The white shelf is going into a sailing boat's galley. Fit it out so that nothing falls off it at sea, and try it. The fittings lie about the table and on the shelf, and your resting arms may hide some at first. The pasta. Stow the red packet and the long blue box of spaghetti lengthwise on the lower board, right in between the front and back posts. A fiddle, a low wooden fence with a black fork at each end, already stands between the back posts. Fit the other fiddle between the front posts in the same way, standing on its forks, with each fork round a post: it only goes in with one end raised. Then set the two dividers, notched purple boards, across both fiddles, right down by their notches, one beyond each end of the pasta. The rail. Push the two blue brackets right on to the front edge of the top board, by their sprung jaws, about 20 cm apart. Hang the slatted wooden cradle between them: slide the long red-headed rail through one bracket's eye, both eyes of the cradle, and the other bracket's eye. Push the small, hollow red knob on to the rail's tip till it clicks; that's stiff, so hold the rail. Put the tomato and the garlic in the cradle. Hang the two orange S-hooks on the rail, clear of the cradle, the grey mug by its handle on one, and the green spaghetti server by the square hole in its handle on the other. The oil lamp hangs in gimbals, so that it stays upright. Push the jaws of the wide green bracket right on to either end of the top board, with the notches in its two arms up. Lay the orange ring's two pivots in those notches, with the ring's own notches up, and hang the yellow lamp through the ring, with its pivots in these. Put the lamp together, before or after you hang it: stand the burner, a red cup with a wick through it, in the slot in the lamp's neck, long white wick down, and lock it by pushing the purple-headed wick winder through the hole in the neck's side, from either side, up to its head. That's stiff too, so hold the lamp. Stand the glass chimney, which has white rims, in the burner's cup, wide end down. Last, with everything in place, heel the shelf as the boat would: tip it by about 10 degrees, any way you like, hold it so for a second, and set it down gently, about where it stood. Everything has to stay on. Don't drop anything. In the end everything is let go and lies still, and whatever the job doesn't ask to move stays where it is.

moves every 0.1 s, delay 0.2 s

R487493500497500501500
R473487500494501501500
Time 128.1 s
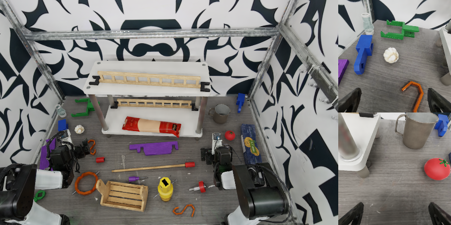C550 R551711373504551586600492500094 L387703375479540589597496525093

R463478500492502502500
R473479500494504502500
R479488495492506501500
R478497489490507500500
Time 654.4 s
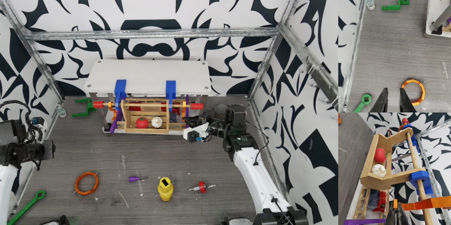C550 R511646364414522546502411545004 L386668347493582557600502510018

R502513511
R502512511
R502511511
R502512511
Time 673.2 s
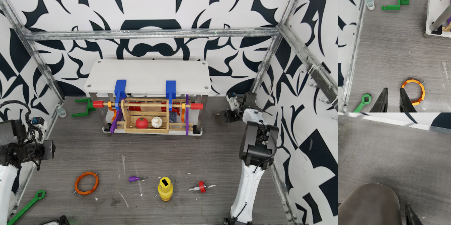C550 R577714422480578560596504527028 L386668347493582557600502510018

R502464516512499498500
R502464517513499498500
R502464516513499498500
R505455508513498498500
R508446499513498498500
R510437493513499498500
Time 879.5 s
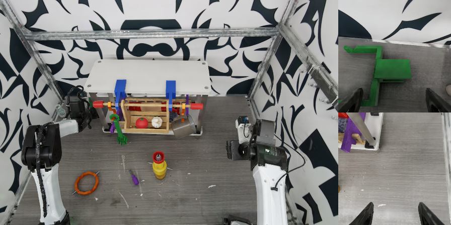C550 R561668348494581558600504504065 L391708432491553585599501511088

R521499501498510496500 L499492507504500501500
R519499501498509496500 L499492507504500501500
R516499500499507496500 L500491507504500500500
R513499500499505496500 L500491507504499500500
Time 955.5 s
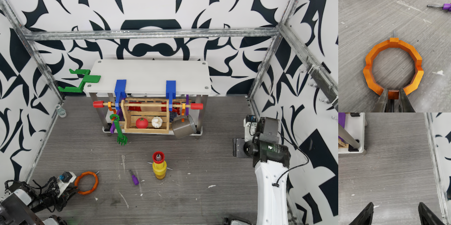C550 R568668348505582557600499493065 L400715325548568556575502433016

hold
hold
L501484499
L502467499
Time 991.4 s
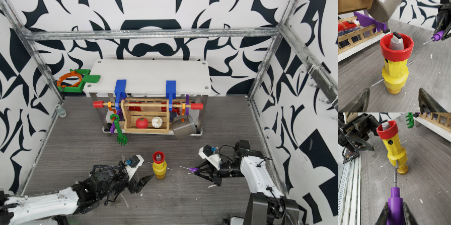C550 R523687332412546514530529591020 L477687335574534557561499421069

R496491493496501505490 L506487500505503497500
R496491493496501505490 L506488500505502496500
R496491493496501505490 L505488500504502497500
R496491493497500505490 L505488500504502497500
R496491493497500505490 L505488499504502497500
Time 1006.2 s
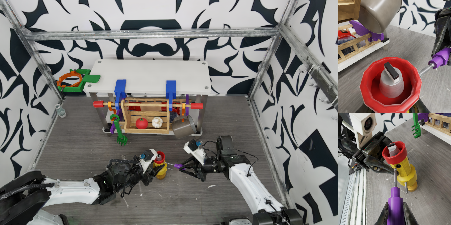C550 R508683333410541512528536589020 L489688343575530559561501421040

R500499508504503498490
R500501506502502498490
R500501506503501498490
R500500506503501498490
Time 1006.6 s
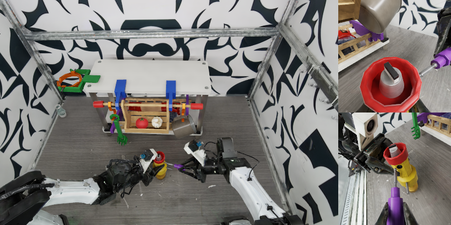C550 R508682333410541513529536589020 L489688343575530559561501421040

R500500506503501498490
R500500506503501498490
R500500506503501498490
R500500506503501498490
R500500506503501498490
R500500506503501498490
R500500505503501498490
R500499504
R500499503
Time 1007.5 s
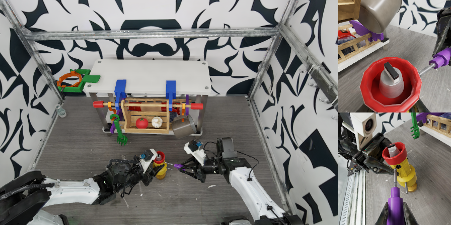C550 R508683334410542514530534589020 L489688343575530559561501421040

R500499502
R499498502
R499498502
R500498501
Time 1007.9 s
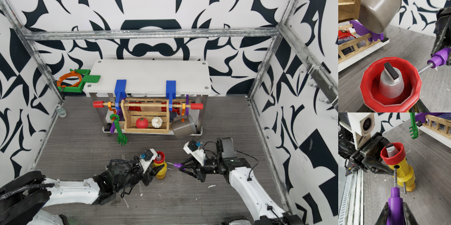C550 R508683334411542515530533589020 L489688343575530559561501421040

R500498501
R500498501
R500498501
R500498501
R500498501
R498498502
R497499502
R495499503
R495499503
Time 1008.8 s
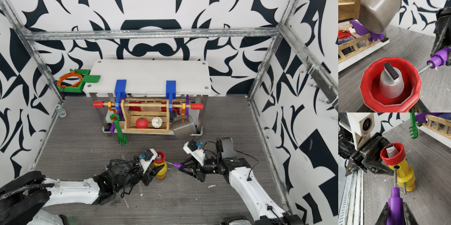C550 R507683334411542515530533589020 L489688343575530559561501421040

R495500503
R494500503
R495500503
R496501502
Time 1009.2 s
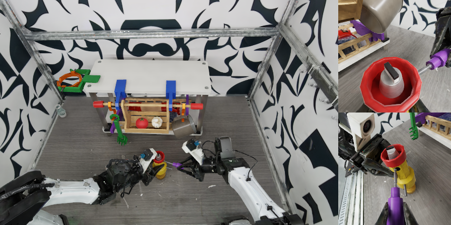C550 R506682335411542515531533589020 L489688343575530559562500422040

R497501501 L502500497
R497501500 L502500497
R497501500 L502500497
R497501500 L502500497
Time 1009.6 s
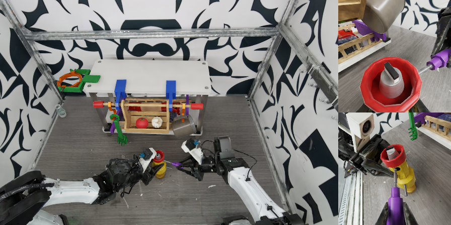C550 R506682335411543516532533589020 L488688344574530560563500422040

R497501500 L502500497
R497501500 L502500497
R497501500 L502500497
R498501500 L502500497
R498501499 L502500496
R498501499 L503500496
R498501499 L503500496
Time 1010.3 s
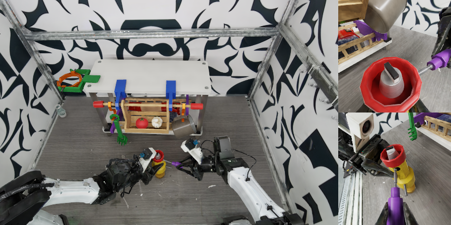C550 R506682336411543516532533589020 L488688344573530561564501423040

R498501499 L503500496
R498501499 L503500496
R498501499 L503500496
R498501499 L503500496
R498501499 L503500496
R498501499 L503500496
R498501499 L503500496
R498501499 L503500496
R501501500500498501490 L503500496
R504501501499497501490 L503500496
R506500501499496501490 L503500496
R507499501499496500490 L503500496
R506495498499497501490 L501500498
R505496497
R505496497
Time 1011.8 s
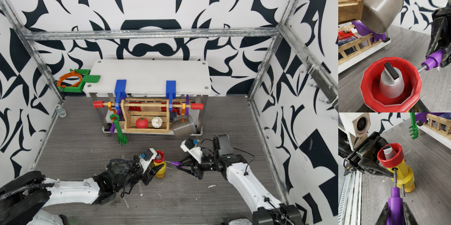C550 R506684337411543513528532590020 L489688343574530560562502422040

R504496498
R504496498498500502490
R504496498498500502490
R504496498497500502490
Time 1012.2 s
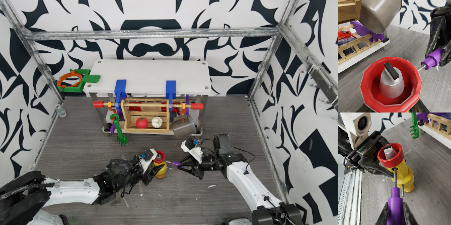C550 R506684336411544512528531591020 L489688343575530559561502421040

R504496498497500502490
R504496498497500502490
R504496498497500502490
R503496498497500502490
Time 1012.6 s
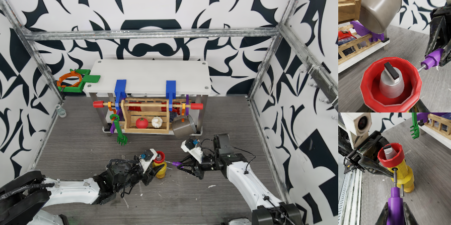C550 R506684336411544512528531591020 L489688343575530559561502421040

R503495498497501502490
R503495499497501502490
R503495498497501502490
R503495499497500502490
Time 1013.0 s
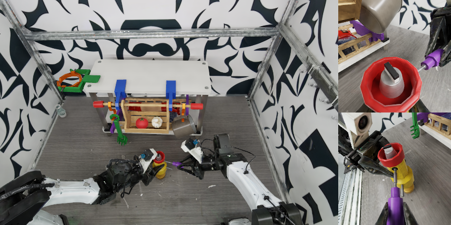C550 R506684336411544512527531591020 L489688343575530559562501421040

R505495496497502502490
R506494494497504503490
R506495494497504503490
R505496494497503503490
R504499497498502502490
R503499498
R503499498
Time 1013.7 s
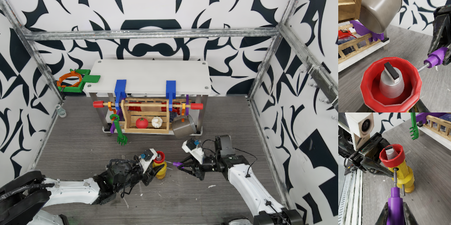C550 R507683335411543514529532590020 L489688343575530559561501421040

R503499497
R503499497
R503499497
R503499497
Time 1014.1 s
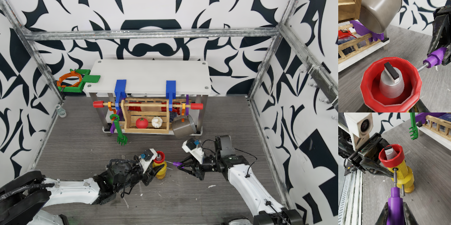C550 R507683336411543514530532590020 L489688343575530559561501421040

R503499497
R503499497
R503499497
R503499497
R503499497
R502499497
R501499497
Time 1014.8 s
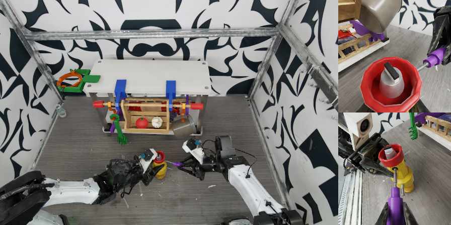C550 R507683336411543515530531590020 L489688343575530559561501421040

R500499497
R500500497
R500500497
R500500497
R500500497
R500500497
R500500497
R500500498
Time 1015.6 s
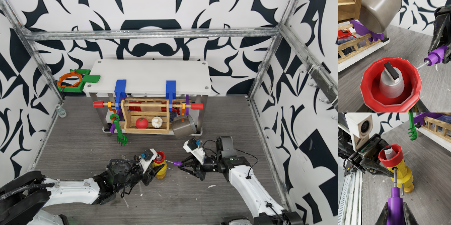C550 R508683336410542515530532590020 L489688343575530559561501421040

hold
hold
hold
R498500500
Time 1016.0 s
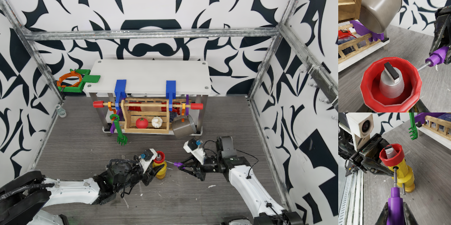C550 R508683335410542515530534589020 L489688343575530559561501421040

R496500501500499499490
R495500502
R494499503
R493499504
R493499506
R495500507
R496500508
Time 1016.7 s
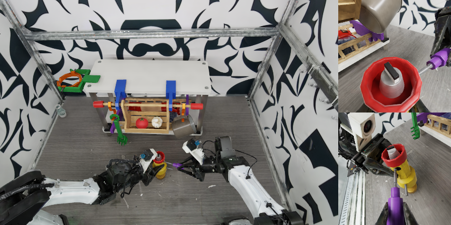C550 R506682334410542513529535589020 L489688343575530559562501421040

R497500508503500498490
R497500508504500498490
R497500508504500498490
R497500508504500498490
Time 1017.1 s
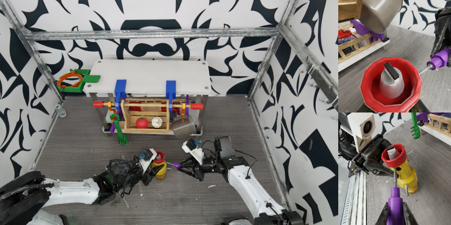C550 R506682334410541513529536588020 L489688343575530559562501421040

R497500508504500498490
R497500508504500498490
R497500507503500498490
R498500506503500498490
R498500505503500498490 L502500499
R498500505502500498490 L502500499
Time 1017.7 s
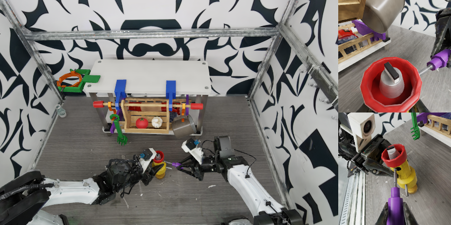C550 R506683335410541513529536589020 L488688343574530560563500422040

R498500505502500498490 L502500499
R498500505502500498490 L502500499
R499500504503500498490 L502500498
R499500504503500498490 L502500498
R499500504502500498490 L502500498
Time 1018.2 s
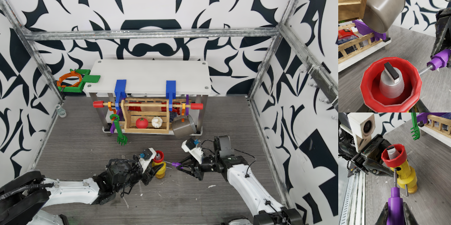C550 R506683335410541513529536589020 L488688344574530560563500422040

R499500504 L502500498
R499500504 L502500498
R499500504 L502500498
R499500504 L502500498
R502500504 L502500498
R505500504502498498490 L502500498
R507500503501497498490 L502500498
R508500502501498498490 L502500499
R506499500
R504498498
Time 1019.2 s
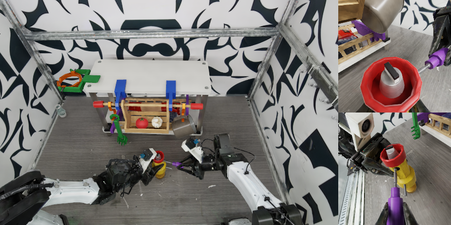C550 R507683336410543511527534590020 L489688343575530559561502421040

R502497499 L499500502
R502497499 L498500503499497499490
R502497500 L498500503499497499490
R502497500 L498500503499497499490
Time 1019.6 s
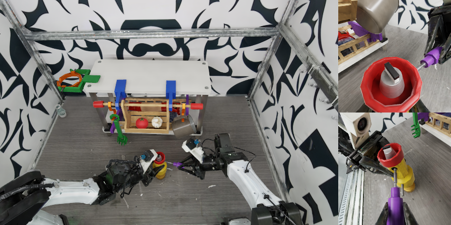C550 R507683336410543511527533590020 L489688342576530558560503420040

R502497500 L498500503499497499490
R502497500 L498500503499497499490
R502497500 L498500503499497499490
R502497500 L498500504
R502497500 L498500504
R501498499 L498500503
R500498499 L498500503
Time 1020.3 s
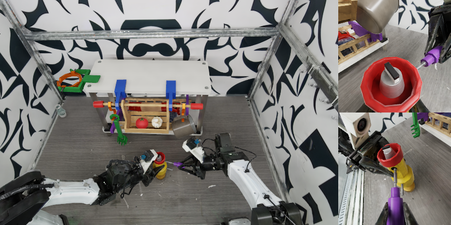C550 R508683336411544511527533590020 L489688342576530558560503420040

R500499499 L498500503
R500498499 L498500503
R500498499 L498500503
L498500503
L498500503
L499500503
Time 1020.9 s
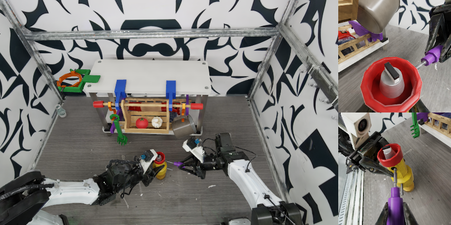C550 R508683336411544511527533590020 L489688342575530559561502421040

L499500502
L499500502
L499500502
L499500502
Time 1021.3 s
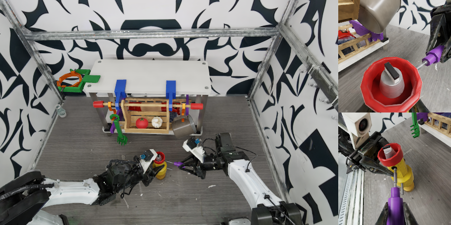C550 R508683336411544511527534590020 L489688342575530559561501421040

L499500502
L499500502
L499500502
L499500502
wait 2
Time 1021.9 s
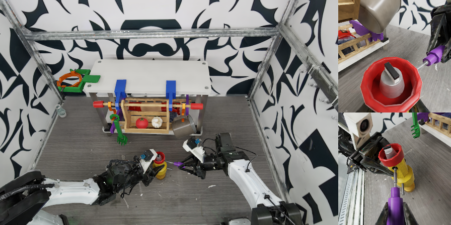C550 R508683336410543511527534590020 L489688343575530559561501421040

hold
R500500498501501500490
R501500496502503500490
R501501496502503500490
R501505497
R501508500
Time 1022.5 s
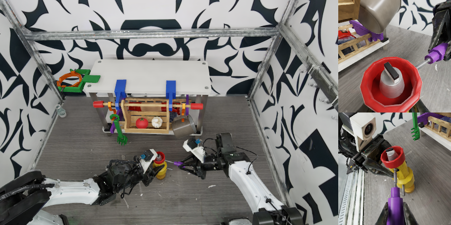C550 R508680335410542513527530591020 L489688343575530559561501421040

R501509500497502499490
R501510500497501499490
R500510500497501499490
R500510500
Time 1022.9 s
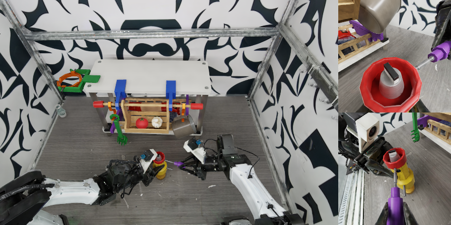C550 R508680335410542514528530591020 L489688343575530559561501421040

R501510500
R500510500
R500510500
R500510500
R501510500
R501510500
R500509500
R500508500
R500508500
R500508500
R501508500
R501508500
R500508500
R500508500
R500508500
R500508500
R501510500
R501512500498501498490
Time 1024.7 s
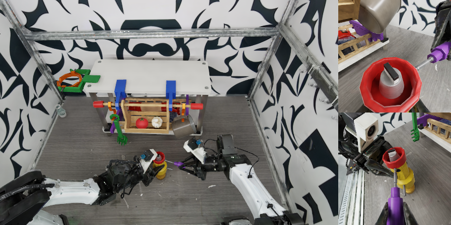C550 R508681335410542513528531591020 L489688343575530559561501421040

R501509500
R501505501
R501502501
R500500501500500499490
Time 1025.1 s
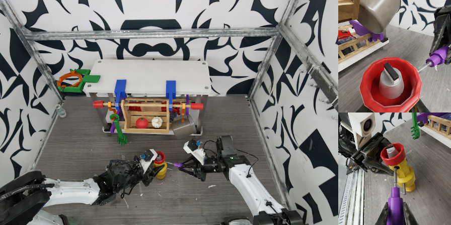C550 R508683334410542513528532590020 L489688343575530559561501421040

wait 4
R499500502
R497499502
R496499503
R495499504
R495499505
R495500505
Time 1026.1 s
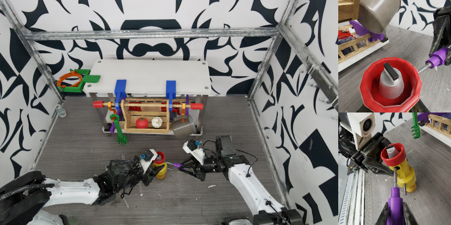C550 R507683334410542512528534590020 L489688342575530559561501421040

R495500505
R496500504
R497500503
R497500503
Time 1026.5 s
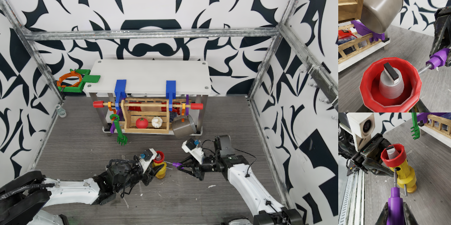C550 R506683335410542513529534589020 L489688343574530560562501422040

R498500503
R497500503
R497500503
R498500503
R498500503
R498500503
R497500503
R498500503
R498500503
R498500502
R498500502
R498500502
R498500502
R498500502
R498500502
R498500502
R498500502
R501500502501499498490
R504500501
R507500501
R507500500
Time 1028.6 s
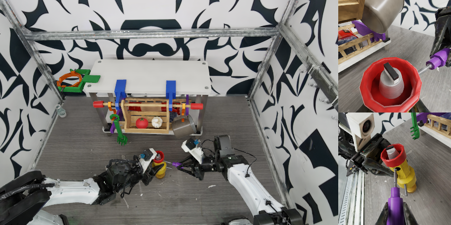C550 R506683335410543512529534590020 L489688343574530560563501422040

R505500499
R504499499
R503498500 L498500502497498498490
R503498500 L498500502497498498490
